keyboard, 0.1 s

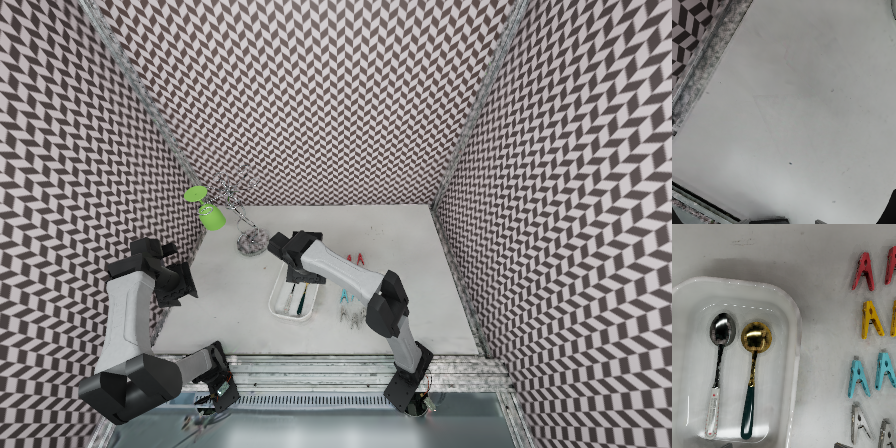R -101 726 352, 6 93 35, 100 -3 -9, 74. L -477 705 288, -14 95 26, 87 0 50, 49. Camera 881, -1 77 64, 100 2 0

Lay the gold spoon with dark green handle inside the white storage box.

R> d10 r1 s3 q1 x1 L> x1
